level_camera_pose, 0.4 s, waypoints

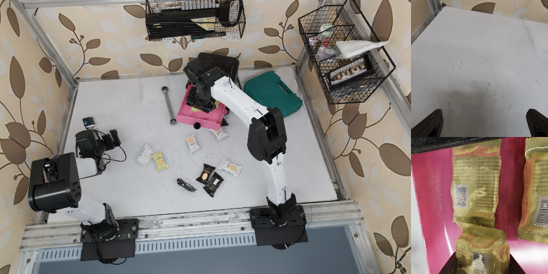R -41 801 605, -21 93 30, 92 29 -26, 40. L -436 899 534, -13 52 85, 97 -11 21, 90. Camera 969, -1 87 50, 100 1 0
R490700401479593530592529474040 L391725383487552585597489521090

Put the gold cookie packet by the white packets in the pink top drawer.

R487704402474591533591534477036
